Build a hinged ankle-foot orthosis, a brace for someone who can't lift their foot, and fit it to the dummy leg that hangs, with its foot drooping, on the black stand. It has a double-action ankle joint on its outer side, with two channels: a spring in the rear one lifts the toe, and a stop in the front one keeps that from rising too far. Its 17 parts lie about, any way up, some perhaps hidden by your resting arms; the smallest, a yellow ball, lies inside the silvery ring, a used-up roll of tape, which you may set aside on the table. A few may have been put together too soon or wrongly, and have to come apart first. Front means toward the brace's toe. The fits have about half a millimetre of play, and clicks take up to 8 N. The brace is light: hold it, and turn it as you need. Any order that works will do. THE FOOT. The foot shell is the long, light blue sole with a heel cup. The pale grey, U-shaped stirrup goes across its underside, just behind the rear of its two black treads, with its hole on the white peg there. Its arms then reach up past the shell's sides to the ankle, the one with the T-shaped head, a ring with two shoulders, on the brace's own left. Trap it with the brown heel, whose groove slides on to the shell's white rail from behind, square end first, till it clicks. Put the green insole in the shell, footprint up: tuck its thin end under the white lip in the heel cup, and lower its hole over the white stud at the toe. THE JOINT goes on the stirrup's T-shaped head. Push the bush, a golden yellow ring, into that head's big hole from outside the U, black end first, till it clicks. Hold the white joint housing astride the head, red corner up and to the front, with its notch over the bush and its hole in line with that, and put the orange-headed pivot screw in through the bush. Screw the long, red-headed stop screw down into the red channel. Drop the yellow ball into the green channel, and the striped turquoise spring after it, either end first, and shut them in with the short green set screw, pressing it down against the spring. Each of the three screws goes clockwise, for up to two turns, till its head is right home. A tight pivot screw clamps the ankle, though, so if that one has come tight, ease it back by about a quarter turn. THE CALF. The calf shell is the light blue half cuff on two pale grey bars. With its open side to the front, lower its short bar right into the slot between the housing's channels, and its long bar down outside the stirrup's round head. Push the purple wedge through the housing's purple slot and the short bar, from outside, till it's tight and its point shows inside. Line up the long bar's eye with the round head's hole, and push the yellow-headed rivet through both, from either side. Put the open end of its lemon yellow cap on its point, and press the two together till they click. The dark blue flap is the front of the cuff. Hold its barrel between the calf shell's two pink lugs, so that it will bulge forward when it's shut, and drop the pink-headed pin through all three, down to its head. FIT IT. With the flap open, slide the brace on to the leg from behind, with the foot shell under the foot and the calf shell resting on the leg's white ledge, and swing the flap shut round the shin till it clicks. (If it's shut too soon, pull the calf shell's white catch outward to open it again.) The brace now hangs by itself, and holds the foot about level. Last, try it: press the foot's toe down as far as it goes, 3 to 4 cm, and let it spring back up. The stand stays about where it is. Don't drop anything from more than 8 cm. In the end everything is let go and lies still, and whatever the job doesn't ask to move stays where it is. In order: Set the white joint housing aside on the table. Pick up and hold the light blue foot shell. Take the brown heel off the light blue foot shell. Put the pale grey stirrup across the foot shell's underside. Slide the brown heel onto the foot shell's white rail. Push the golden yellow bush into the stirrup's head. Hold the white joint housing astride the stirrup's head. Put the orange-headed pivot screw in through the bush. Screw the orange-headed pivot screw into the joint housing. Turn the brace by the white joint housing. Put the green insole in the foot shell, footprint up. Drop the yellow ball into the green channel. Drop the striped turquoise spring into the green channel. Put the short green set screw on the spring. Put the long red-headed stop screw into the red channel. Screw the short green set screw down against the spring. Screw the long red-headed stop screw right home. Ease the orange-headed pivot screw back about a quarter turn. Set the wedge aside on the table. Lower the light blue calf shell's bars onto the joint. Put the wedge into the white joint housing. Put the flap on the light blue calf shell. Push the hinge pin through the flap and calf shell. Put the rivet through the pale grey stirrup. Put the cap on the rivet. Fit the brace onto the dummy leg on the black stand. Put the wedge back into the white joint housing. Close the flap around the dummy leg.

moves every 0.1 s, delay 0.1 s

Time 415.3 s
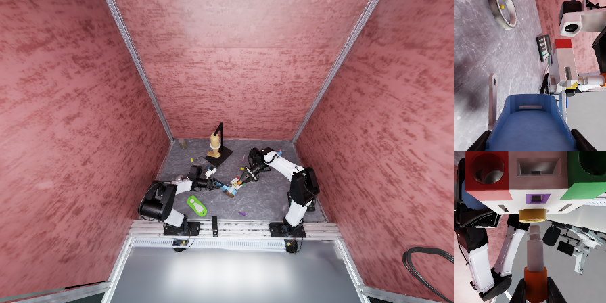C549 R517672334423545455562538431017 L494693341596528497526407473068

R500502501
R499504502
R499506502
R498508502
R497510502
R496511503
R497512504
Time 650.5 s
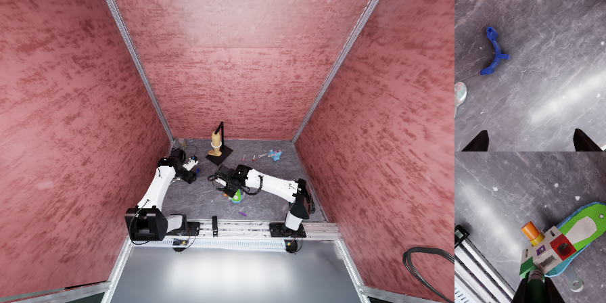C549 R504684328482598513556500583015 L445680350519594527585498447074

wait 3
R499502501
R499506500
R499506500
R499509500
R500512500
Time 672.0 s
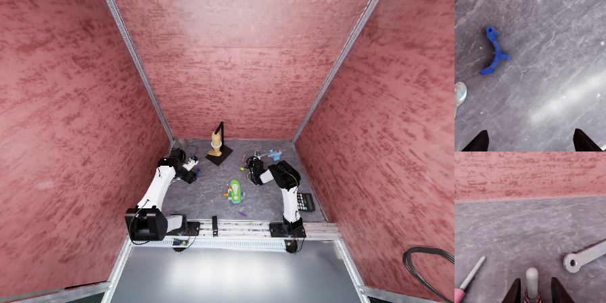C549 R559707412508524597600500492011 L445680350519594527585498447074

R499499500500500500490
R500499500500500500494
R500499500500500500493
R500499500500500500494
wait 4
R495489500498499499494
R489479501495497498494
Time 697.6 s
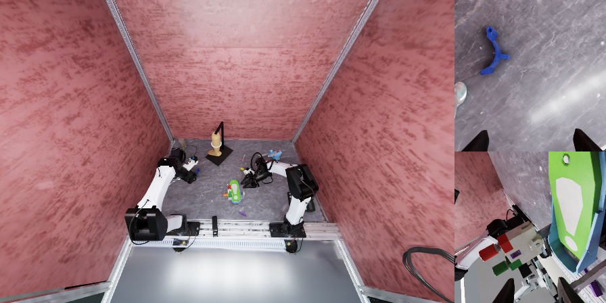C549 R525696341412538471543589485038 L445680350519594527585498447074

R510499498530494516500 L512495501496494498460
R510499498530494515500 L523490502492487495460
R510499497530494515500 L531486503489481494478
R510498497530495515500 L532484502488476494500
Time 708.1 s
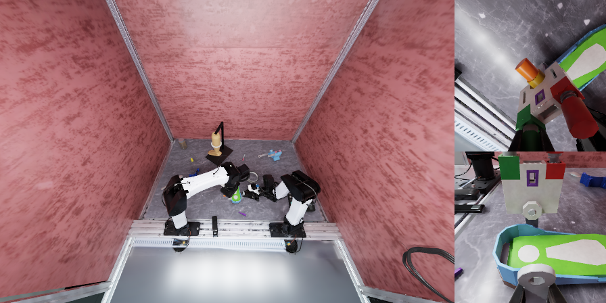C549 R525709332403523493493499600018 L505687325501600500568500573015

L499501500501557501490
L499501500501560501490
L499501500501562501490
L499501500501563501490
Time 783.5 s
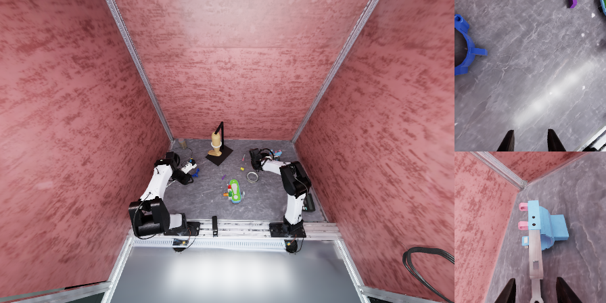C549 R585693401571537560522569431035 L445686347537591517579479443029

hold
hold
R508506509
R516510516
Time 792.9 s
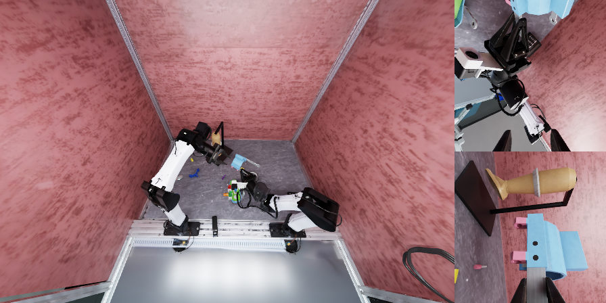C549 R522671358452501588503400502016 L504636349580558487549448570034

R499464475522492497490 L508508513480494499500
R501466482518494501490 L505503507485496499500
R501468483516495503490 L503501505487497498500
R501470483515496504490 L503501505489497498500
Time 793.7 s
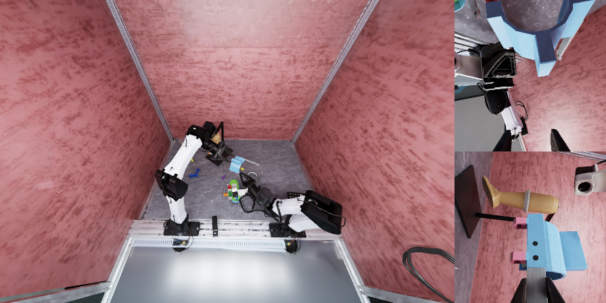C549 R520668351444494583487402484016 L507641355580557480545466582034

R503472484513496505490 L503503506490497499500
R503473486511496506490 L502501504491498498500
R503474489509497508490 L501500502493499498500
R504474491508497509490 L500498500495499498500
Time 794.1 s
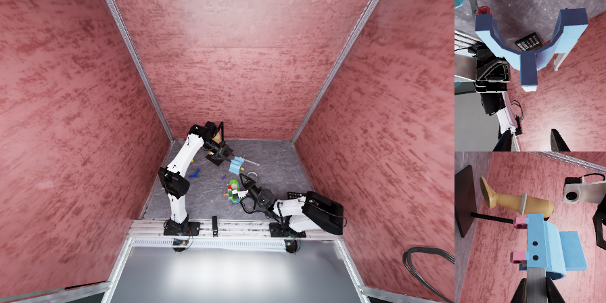C549 R519667349442493581483404479016 L508642357580556478544470585034

R504475491507497510490 L500498499496499498500
R504476492507497510490 L500498499496499498500
R504476492507498510490 L500498499496499498500
R504477493506498509490 L499498499497499498500
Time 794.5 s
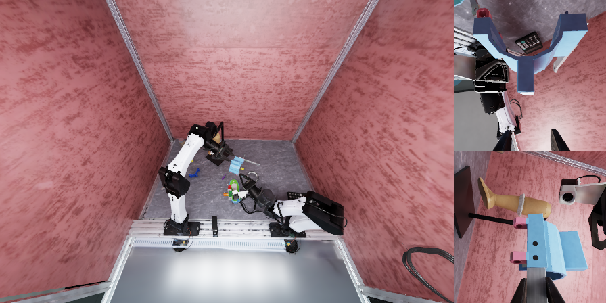C549 R519666348442491581485404478016 L508642357581555478543471585034

R503479495505499508490
R503484497504499507490
R501490498503500504490
R500497499
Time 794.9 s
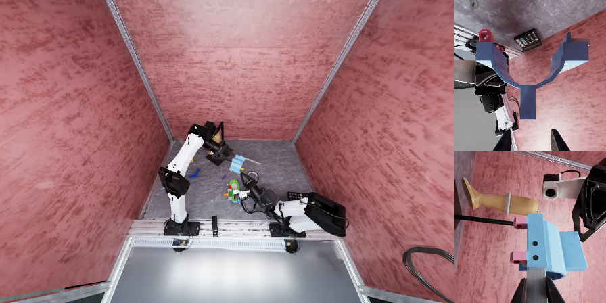C549 R520660347442482579492404473016 L508641357581553478542472586034

hold
R500504501
R500505502
R500505502
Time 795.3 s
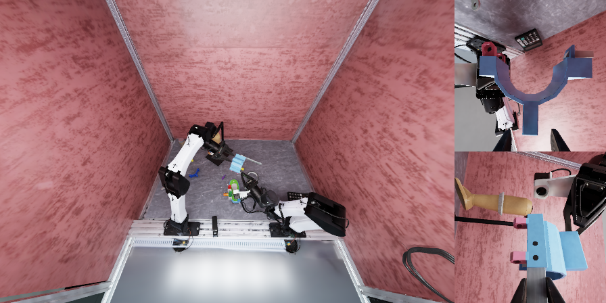C549 R520659346442481579493404472016 L508642357581554477542473587035

R500505501
R500504501
R500503501
hold
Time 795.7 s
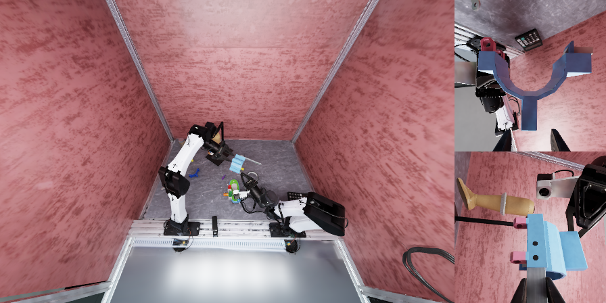C549 R520660346441482579492404472016 L508642357581554477542473587035

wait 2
L510504496
L517507493502501500500
L518506493
L520504495505501499500
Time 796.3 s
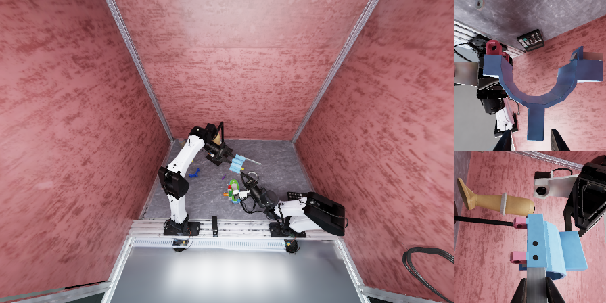C549 R520660346441482579492404472016 L511644354581553475543476587035

L518504499505500499500
L516505500505499499500
L515504501505500499500
L512502502505499500500
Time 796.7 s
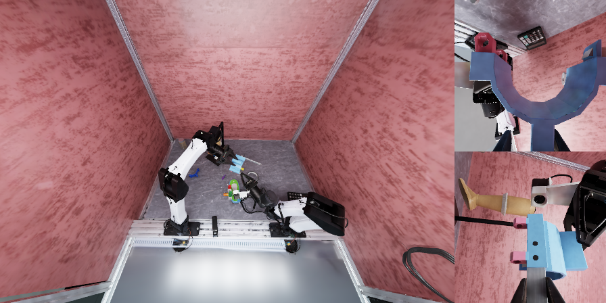C549 R520661346441483579492404473016 L515646352581552475543475587035

L510501503505499500500
L510502502505499500500
L510503501505499501500
L511504501505500501500
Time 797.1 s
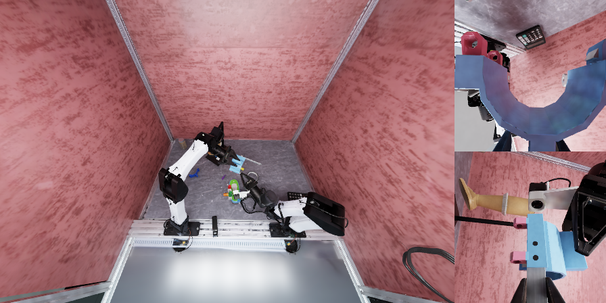C549 R520661346441483579491404473016 L517647352582552475542474587035

L509503502505500501500
L506502503505499501500
L504501503505499501500
L503500503505499501500
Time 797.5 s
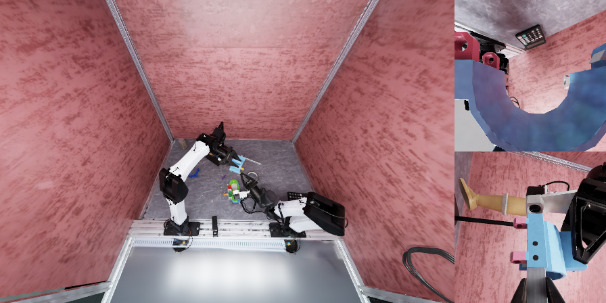C549 R520661346441483579491404473016 L519648352582552475542474587035

L503499502505500501500
L503499502504500501500
L503499501504500501500
L502499502503500501500
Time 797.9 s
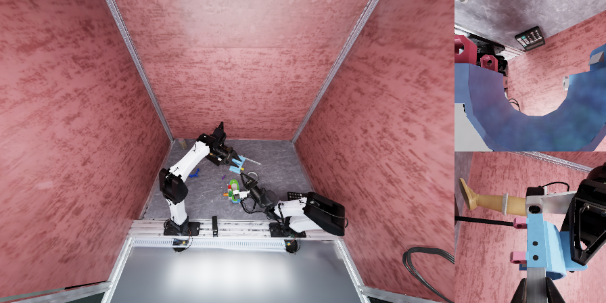C549 R520661346441483579491404473016 L519649352582553476543472586035

L501498502
L500498501
L500497501
L500497501
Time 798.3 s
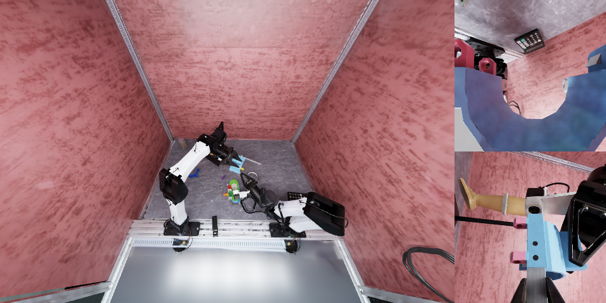C549 R520661346441483579491404473016 L519649352581554477543471586035

L500497501
hold
hold
hold
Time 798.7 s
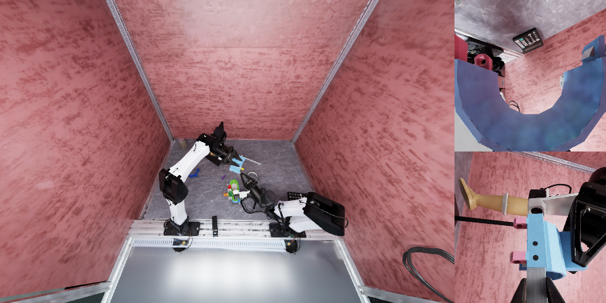C549 R520661346441483579491404473016 L519648353582554478543470585035

hold
hold
hold
L500501500499500500465
L501501500500500499465
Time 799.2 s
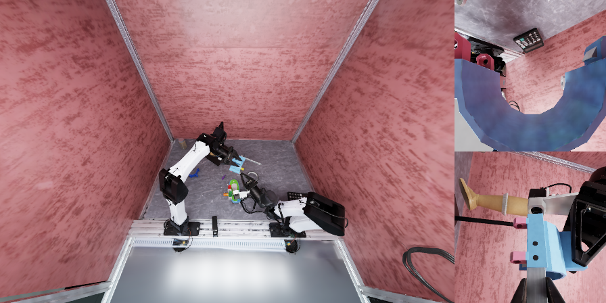C549 R520661346441483579491404473016 L519648352581554478543470586014

L501501499500500500486
L500501499499500500487
L500501500499500500487
L500501499499500500487
L500501500
L500501499
L500501499
L500501500
hold
R500499500500500501515
R500499500500500501515
R500499501500500501513
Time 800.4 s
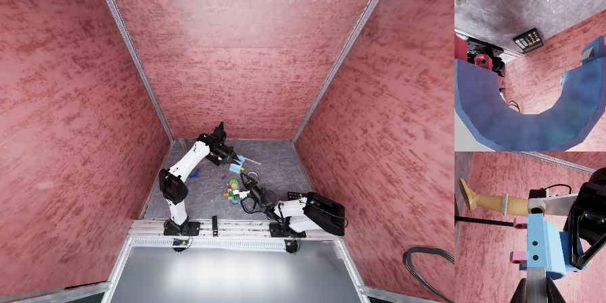C549 R520660346441482579492404472029 L519648352581554478543471586014

hold
R499502500
R499502500
R499502500
R499502500
R503504493
R507505488
R511506485
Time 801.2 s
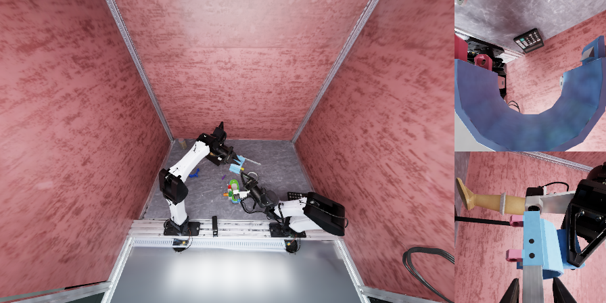C549 R520660346441481579493404472029 L519648352581554478543471586014

R511507487
R511507490
R510508491
R510508490
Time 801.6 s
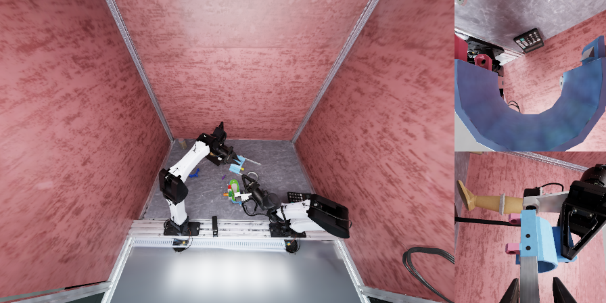C549 R522660342441481578494404472029 L519648352581554478543471586014

R510508490
R510509491499501497500
R511509491499501497500
R509510492499501496500
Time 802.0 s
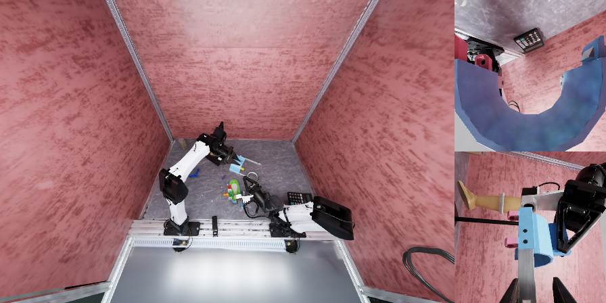C549 R524659340441479578497404471029 L519648352581554478543471586014

R506513495499501495500
R503516497498501494500
R503516499498501494500
R503515498499501494500
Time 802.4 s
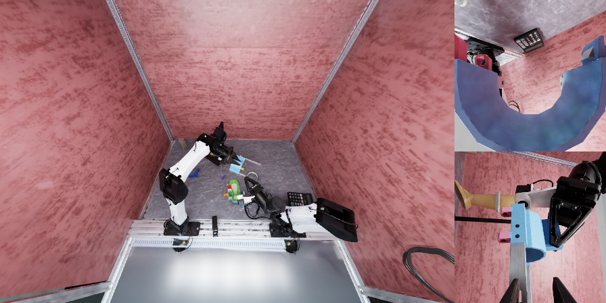C549 R525658339442478578498404471030 L519648352581554478543471586014

R503516498499501494500
R502513499499501494500
R500507500499500496500
R500503500
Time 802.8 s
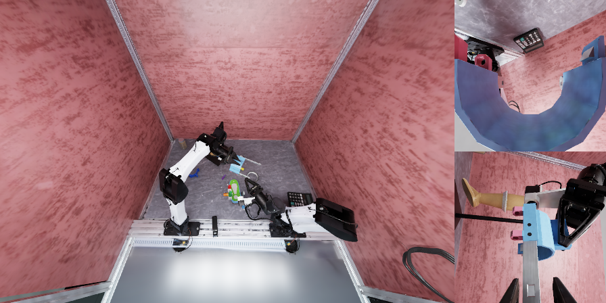C549 R526662338441482579492404473030 L519648352581554478543471586014

hold
hold
L497491503508498502490
L493483507516496504490
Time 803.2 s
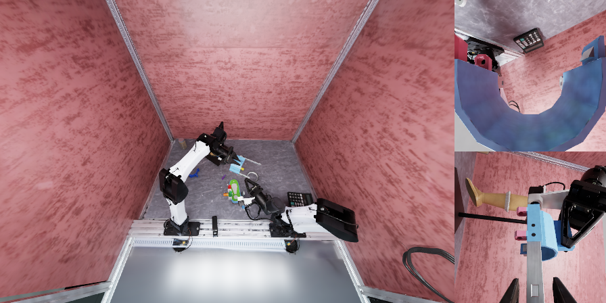C549 R526663338441483579491404473030 L519648352581554478543471586014

L489475511523493507490
L486466512529492509490
L484459511533492510490
L483459509533492512490
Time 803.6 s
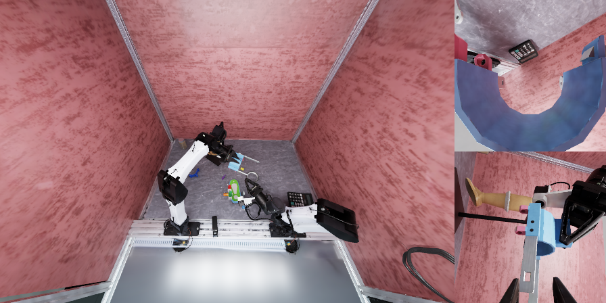C549 R526662338441483579492404473030 L518644356578561492541459582014

L481467508531491515490
L479475509530490517490
R503506514494504500507 L477482508528490520490
R507512527488507500507 L476485508528490522490
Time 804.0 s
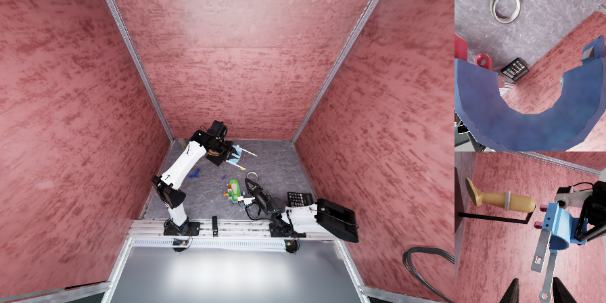C549 R526663339441484579491404474033 L515639357570571511543447573014

R511517537482510501500 L477488506527491523490
R511515539479510503500 L477492504526492525490
R512516535477509506500 L479490504521494519490
R515519532476510507500 L481485507516495512490
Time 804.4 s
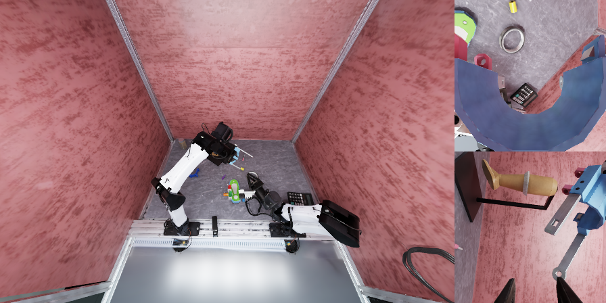C549 R532668351453498588490401492036 L513641356553581524553446565014

R518521528476510509500 L482482509513495506490
R519520525477511510500 L485481508512496503490
R521517522478511513500 L487483507511496502490
R522514520480512515500 L488483506510497502490
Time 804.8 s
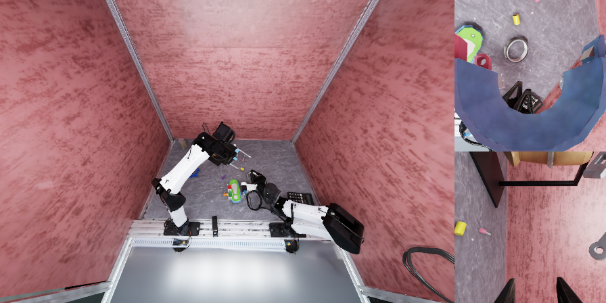C549 R540675359464515592498401515036 L512640356550582528554445564014

R523512518481513516500 L490484505509497501490
R523510516482514517500 L493487505507498501490
R523508514484514518500 L497492504504499500490
R523506512485515519500 L500496503
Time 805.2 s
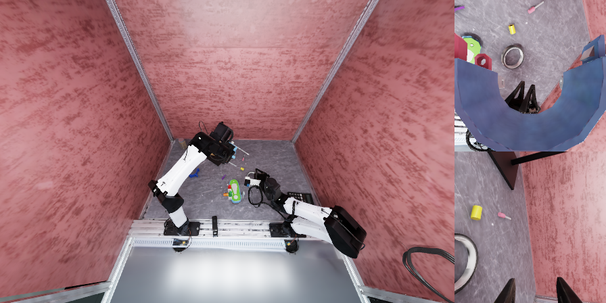C549 R549681363475528593514406532036 L509636357549580535554441560014

R523506511486515519500
R523504510487516520500
R523503508488516520500 L503509495502501508490
R523502507489517521500 L505516490505502515490
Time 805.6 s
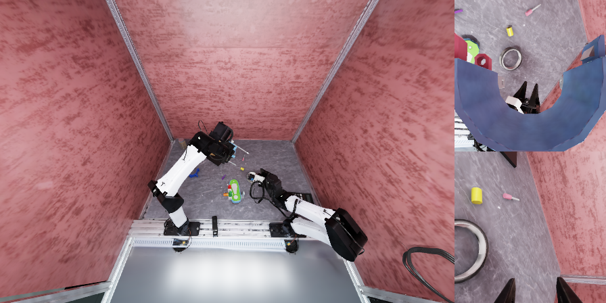C549 R558685366486537592535415540036 L509636358548580536554441560014

R522502506490517521500 L510526481506506522490
R522501506491517521500 L514533476505508525490
R521501505492517521500 L513540475504509527490
R521500504493518521500 L512546476503509529490
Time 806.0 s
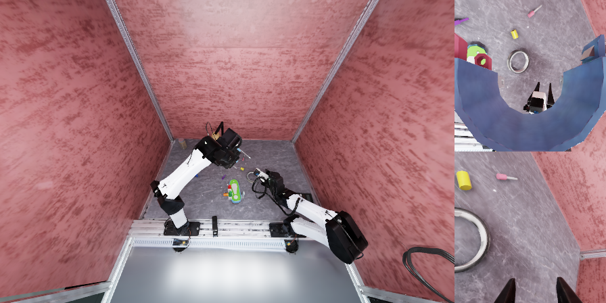C549 R567689366495545589556427540036 L514639349538583540569446548014

R513497503495513516500 L505541484501506524490
R512496503496513516500 L504541482502506524490
R514496503497514517500 L504541479502508525490
R512495504498512514500 L501536483502506522490
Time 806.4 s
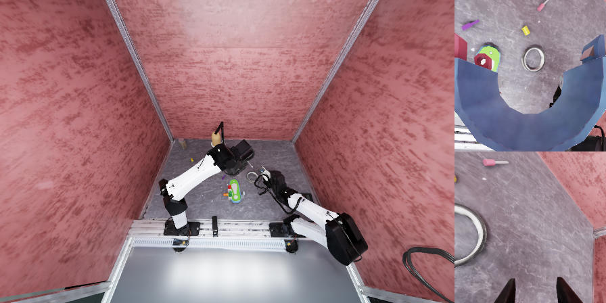C549 R572691365501550586571439535036 L518646342527587541581457539014

R513495504498514515500 L504539478502508523490
R513495504497515517500 L502541476504509525490
R511494504498513514500 L498535482503507522490
R506493504500508510500 L499535480503508523490
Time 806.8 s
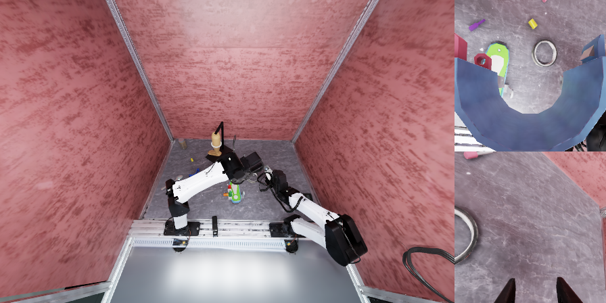C549 R578692365506554584582449526036 L523653333519589542591468527014

R501493504501504506500 L496533483504507522490
R500492505501502504500 L494532483505507523490
R500491505501502503500 L493529486504505520490
R499491505502501502500 L492526490503504519490
